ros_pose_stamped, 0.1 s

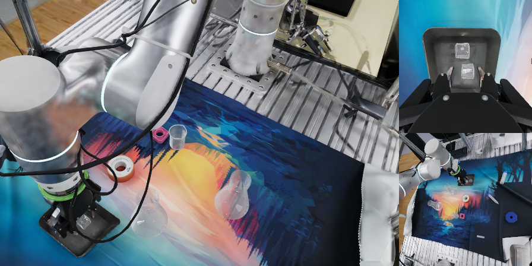R 747 -81 27, 1 0 -100, -100 6 -1, 44. Camera 909 243 782, -56 -24 -79, -50 86 9
pose: {position: {x: 0.7467, y: -0.0805, z: 0.0268}, orientation: {x: -0.686, y: 0.728, z: -0.002, w: 0.003}}
gripper: {position: 0.0444}

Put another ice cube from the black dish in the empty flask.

pose: {position: {x: 0.7423, y: -0.0814, z: 0.0239}, orientation: {x: -0.686, y: 0.727, z: 0.002, w: 0.000}}
gripper: {position: 0.0034}
